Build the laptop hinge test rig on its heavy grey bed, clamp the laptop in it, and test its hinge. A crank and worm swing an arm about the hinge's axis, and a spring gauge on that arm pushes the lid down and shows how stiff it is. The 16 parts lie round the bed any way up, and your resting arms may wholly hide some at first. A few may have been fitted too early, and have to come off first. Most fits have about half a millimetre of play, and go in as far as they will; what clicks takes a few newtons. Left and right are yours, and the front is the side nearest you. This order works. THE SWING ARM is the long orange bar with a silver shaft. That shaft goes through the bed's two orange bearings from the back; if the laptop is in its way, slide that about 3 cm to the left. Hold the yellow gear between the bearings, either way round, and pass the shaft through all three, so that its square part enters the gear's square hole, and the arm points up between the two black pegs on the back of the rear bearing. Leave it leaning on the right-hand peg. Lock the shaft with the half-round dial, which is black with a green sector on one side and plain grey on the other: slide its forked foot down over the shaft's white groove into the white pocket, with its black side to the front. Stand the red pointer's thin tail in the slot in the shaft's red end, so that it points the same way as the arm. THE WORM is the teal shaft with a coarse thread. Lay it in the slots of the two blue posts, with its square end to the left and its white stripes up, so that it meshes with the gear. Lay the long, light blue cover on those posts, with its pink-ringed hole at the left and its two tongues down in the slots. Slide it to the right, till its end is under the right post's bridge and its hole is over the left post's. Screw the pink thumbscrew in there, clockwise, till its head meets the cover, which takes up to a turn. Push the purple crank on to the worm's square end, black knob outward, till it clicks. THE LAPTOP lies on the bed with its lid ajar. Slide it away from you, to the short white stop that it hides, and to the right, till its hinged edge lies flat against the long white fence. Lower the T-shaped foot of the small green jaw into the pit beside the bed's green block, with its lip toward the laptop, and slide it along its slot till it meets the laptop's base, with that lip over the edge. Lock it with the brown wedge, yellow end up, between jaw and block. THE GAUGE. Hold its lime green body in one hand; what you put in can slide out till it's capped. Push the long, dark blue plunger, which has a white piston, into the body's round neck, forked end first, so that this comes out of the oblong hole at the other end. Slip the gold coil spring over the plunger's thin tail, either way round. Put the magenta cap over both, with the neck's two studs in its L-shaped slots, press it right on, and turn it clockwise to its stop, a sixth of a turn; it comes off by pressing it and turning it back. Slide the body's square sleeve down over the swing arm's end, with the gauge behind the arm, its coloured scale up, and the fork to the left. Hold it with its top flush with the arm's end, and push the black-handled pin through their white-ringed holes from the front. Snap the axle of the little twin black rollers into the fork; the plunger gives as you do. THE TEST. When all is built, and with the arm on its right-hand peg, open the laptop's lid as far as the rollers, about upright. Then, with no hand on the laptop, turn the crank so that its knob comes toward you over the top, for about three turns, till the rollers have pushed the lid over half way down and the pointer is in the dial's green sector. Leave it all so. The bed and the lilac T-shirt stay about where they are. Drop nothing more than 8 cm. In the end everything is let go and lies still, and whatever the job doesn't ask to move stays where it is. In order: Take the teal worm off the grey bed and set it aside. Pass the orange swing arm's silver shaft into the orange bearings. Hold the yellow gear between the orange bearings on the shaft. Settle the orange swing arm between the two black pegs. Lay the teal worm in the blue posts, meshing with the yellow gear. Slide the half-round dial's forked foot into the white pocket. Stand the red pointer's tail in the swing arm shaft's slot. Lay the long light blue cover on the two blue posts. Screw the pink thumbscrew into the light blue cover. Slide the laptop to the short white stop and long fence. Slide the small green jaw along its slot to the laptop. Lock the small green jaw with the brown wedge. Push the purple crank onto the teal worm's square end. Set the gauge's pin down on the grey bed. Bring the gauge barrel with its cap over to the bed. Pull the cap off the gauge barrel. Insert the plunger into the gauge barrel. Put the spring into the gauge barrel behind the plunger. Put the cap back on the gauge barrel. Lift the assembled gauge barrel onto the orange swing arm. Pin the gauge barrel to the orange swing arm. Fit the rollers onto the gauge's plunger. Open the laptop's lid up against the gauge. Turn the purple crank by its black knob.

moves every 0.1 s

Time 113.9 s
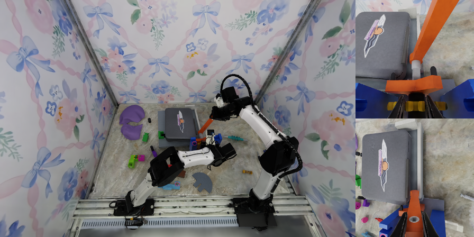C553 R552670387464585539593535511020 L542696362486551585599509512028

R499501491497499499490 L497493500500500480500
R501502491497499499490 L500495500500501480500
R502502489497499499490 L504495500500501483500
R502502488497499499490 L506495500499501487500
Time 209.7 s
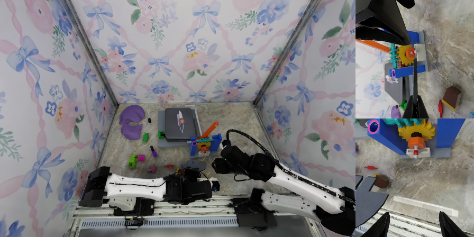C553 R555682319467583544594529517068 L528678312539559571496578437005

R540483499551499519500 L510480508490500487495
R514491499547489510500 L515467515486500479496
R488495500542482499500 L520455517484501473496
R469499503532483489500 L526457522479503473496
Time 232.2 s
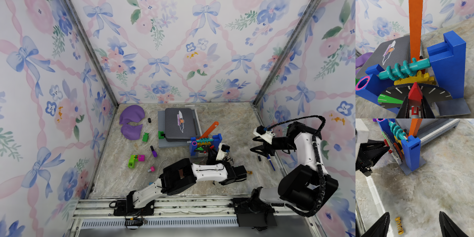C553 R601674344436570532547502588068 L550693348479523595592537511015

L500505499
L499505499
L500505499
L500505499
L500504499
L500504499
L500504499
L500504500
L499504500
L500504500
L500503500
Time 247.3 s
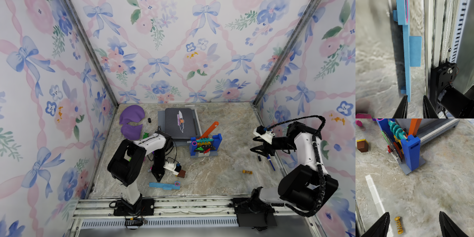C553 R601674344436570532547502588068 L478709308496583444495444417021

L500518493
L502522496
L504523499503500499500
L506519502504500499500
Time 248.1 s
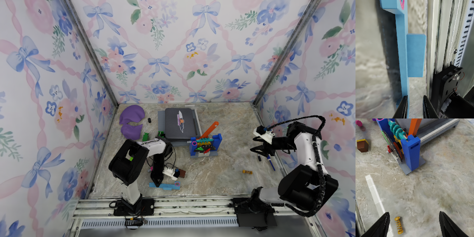C553 R601674344436570532547502588068 L476716304495582443496443418021

L506514503503500499500
L506516502503500499500
L505519501503500499500
L505518501503500499500
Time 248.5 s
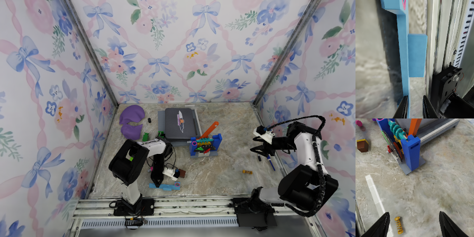C553 R601674344436570532547502588068 L476716304495582442497442418020

L505518503503500499500
L506517505504501498500
L505517505504501498500
L505517505504501499500
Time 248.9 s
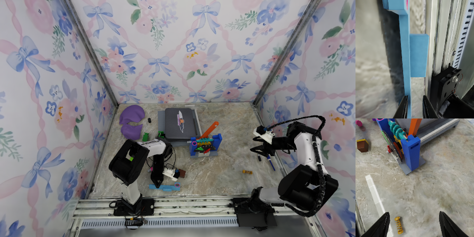C553 R601674344436570532547502588068 L476717303496581442497442419020

L505517506504501499500
L505514506504501499500
L505507507505501499500
L503502506504500499500
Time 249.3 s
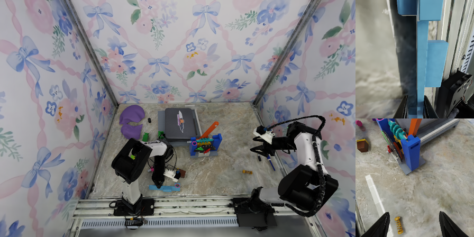C553 R601674344436570532547502588068 L478721304496583444496444417020

L501500503
L499498502
L499498502
L499498502
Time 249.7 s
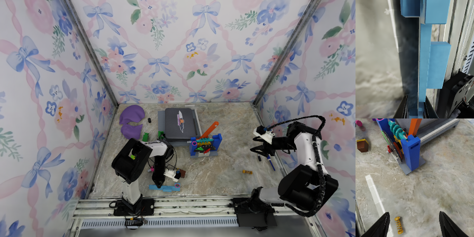C553 R601674344436570532547502588068 L478721304496583444496444417020

L499498501
L500498501
hold
hold
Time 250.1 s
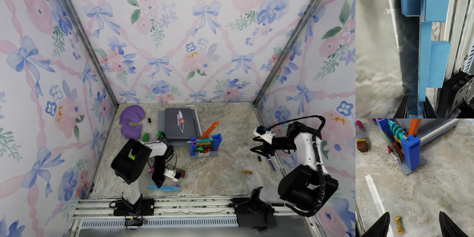C553 R601674344436570532547502588068 L478721304496584445496445417020

hold
L500499500500500500480
L500499500499500500480
L500500500500500500493
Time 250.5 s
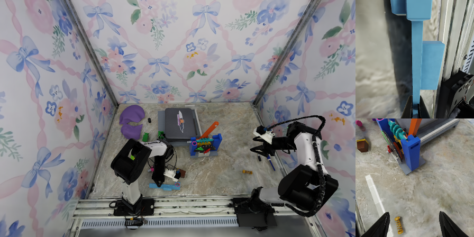C553 R601674344436570532547502588068 L478721304496583445496445417007

L501500500500500500494
L501500500500500500494
hold
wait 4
R490501501496501496478 L499492499
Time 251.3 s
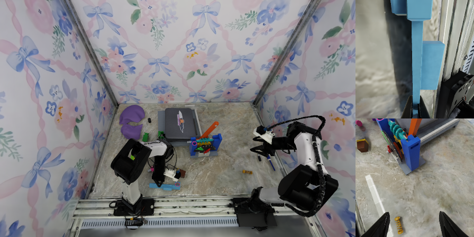C553 R601674344437570532547502588063 L478721304496584445496445416007

R480502501492502493478 L499484498498500500494
R463502503491506487488 L503470506504494502494
R453500504492510483500 L507459513509488503494
R444499507498518486500 L513453523516476504494
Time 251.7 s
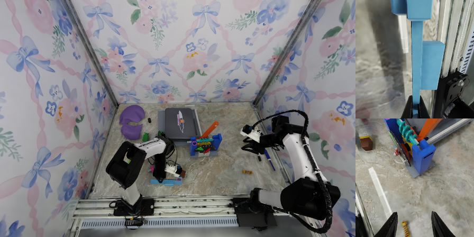C553 R586674343444579524543503590047 L481713310501589454501454411007

R441499512504525490500 L517453530520467505494
R439498517510532501500 L519456535521461503494
R436491524515537511500 L521458539522458500494
R435485527517541526500 L524459543522456495494
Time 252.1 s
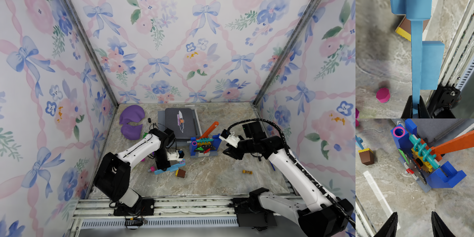C553 R562677339451581534555498583047 L486698321513597478534475409007

R432477530518542537500 L527459547523456490494
R436472530516541547500 L530460549522458486494
R438465530514539553500 L531460551521460483494
R444460529510537558500 L528464546518466483494
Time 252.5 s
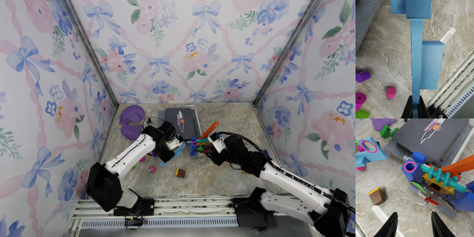C553 R542681338443563553575514564047 L492687332525597504566486426007

R446455527507534562500 L525467542516471483494
R450456524503530563500 L521472534514479485494
R453456520501527564500 L519475529513485487494
R458456517500524563500 L515480523511491490494
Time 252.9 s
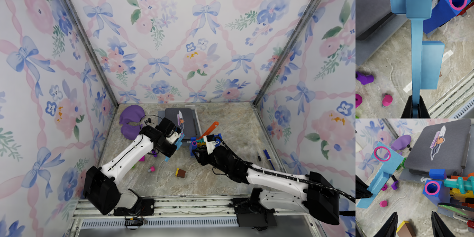C553 R525682340436540565575550543047 L495683338531594517579485440007

R461456514499521561500 L513483519510495492494
R470456512499518554500 L511485517509497494494
R477456510499515549500 L511485516509498495494
R486458508501512540500 L510485515509499495494
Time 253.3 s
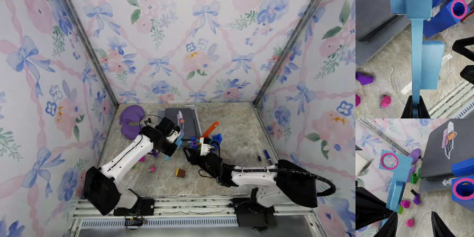C553 R513682342434522572557577528047 L496682339531593519581484443007

R491462507502510533500 L510486515509500495494
R497464506503508525500 L509488513508500495493
R500465506504506520500 L507491510506500496493
R501467505505505516500 L505494506504500498493
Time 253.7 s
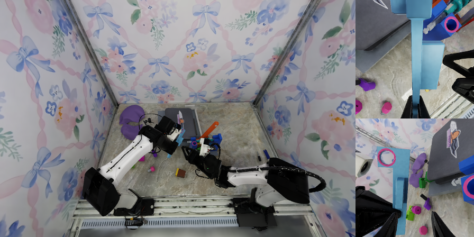C553 R511680342435515574547585524047 L498679342535591524580485442007

R501471504505504513500 L503496504
R502473504505504511500 L501499501
R502474504505504511500
R501476503505503510500
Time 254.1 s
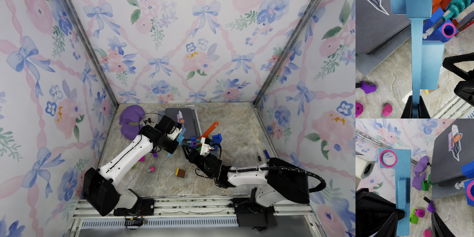C553 R512677343436511576543587524047 L498678343535590526580485442007

R500480502504502508500
R499485501503501506500 L499501499
R499490500502500503500
R499495500
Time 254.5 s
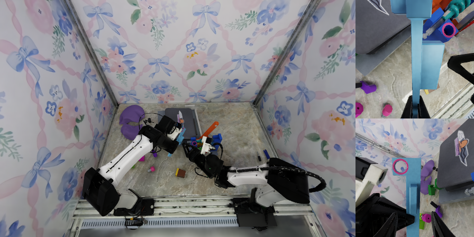C553 R512673344437505577538589526047 L498678343535590526580485442007

L499502499
hold
hold
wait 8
R499500504500500501500
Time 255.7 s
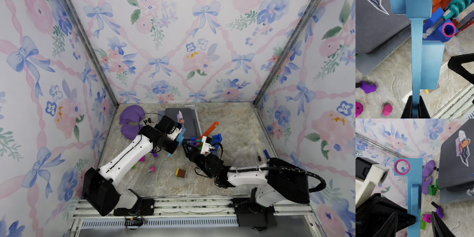C553 R511673343437504577538589526047 L498678343535590526580485442007

R499500508
R499500509500501502500
R498503510
R498505511500501502500
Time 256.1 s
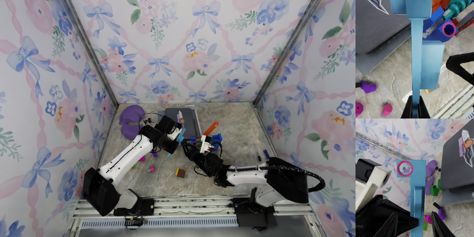C553 R510672345436504577537589527047 L498678343535590526580485442007

R497504512500501503500
R498502511501501504500
R498500509501501504500
R499499509501501504500
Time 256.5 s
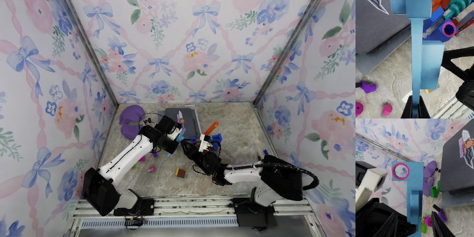C553 R509673347436503577536589527047 L498678343535590526580485442007

R499499507500501504500
R500500506500501503500
R501502505
R501503504
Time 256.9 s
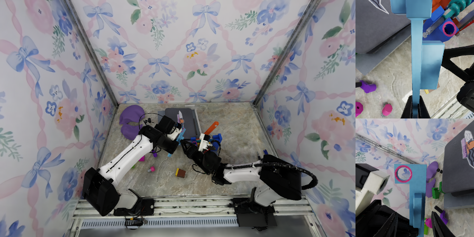C553 R509672347436501577535589528047 L498679343535590526580485442007

R501503505
R501503505
R501502504
hold
